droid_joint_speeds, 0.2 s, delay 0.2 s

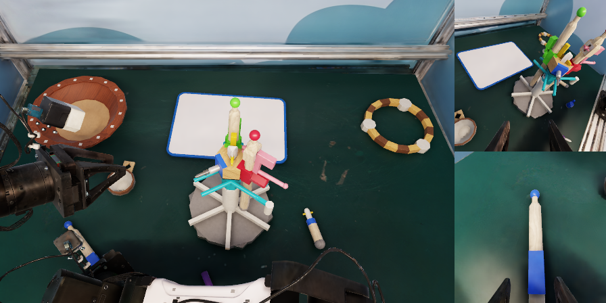R joints 81 132 96 -13 25 28, 164 254 42, 51 50 -70, 69 -73 -2, 43. L joints 1 56 52 -35 49 10, 268 186 255, 52 -74 -43, -67 -67 33, 42. Camera 4 10 703, 54 -1 -84, -1 -100 1

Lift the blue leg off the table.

[-0.03, 0.09, 0.09, 0.01, -0.02, -0.02, 0.55, 0.00, 0.00, 0.00, 0.00, 0.00, 0.00, 0.56]
